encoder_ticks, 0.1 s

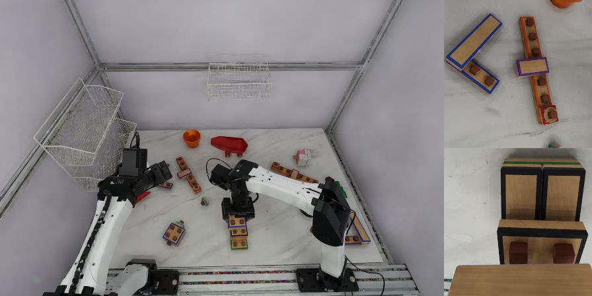R joints 55 112 95 -77 -10 51, 177 1 118, -19 4 -98, 6 -100 -5, 63. L joints -3 61 62 -50 0 -30, 296 286 230, 64 -5 -77, 32 -89 32, 87. Camera -127 62 878, 65 -1 -76, -2 -100 0
2673,3320,3130,1170,1933,2629,63,2016,2747,2748,1476,2050,1711,87

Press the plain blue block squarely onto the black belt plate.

2670,3328,3114,1140,1923,2632,22,2016,2746,2745,1480,2046,1711,87
